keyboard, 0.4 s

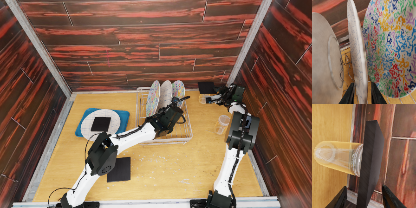R 356 766 726, -33 41 85, -13 -91 38, 55. L 45 730 563, 4 43 90, 92 34 -21, 25. Camera 898, -2 77 64, 100 2 0

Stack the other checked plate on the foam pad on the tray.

R> r1 x2 L> a1 x5
